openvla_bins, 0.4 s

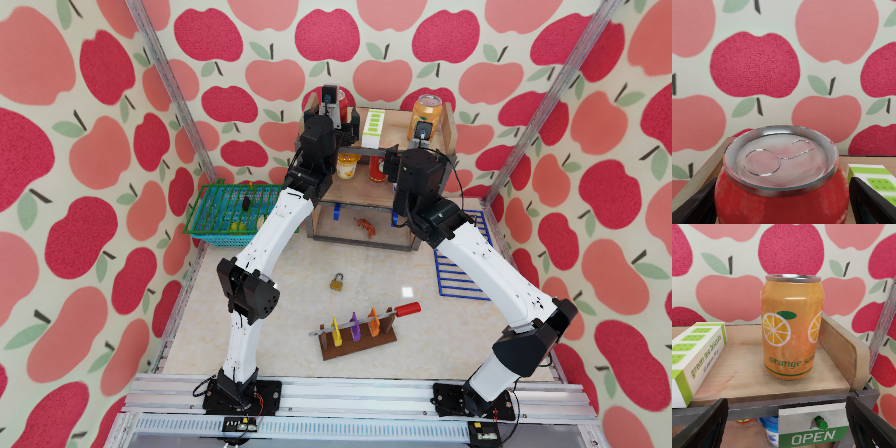R 190 -172 652, 27 -73 63, 96 19 -20, 88. L -1 -287 694, 15 -86 48, 99 12 -9, 88. Camera 867, 0 -62 -78

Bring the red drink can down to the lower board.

131 123 131 132 129 129 239 128 128 128 128 128 128 240
